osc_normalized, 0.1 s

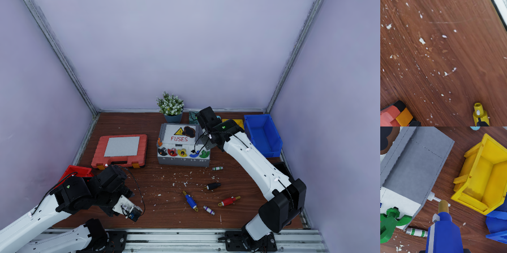R 348 -165 248, 58 -10 -81, 35 -86 36, 26. L 109 176 170, 22 -27 -94, -80 50 -33, 43. Camera -117 -69 877, 64 1 -77, 0 -100 -1

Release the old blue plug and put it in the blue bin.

[0.070, -0.047, -0.008, 0.027, 0.016, -0.029, 0.69, 0.000, 0.000, 0.000, 0.000, 0.000, 0.000, 0.04]
